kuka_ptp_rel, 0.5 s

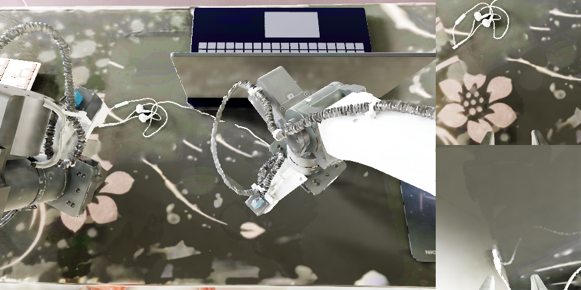R joints 34 98 59 -45 13 -98, 277 -139 35, 21 -14 -97, 74 67 6, 30. L joints -22 55 46 -51 2 3, 222 183 152, 46 -23 -86, -44 -90 0, 31. Camera -13 -15 691, 45 3 -89, 1 -100 -3

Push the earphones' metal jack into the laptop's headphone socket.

R: PTP_REL {A1 0.11, A2 0.10, A3 0.02, A4 0.07, A5 0.05, A6 0.20}
R: GRIP(30.9)
L: GRIP(31.1)
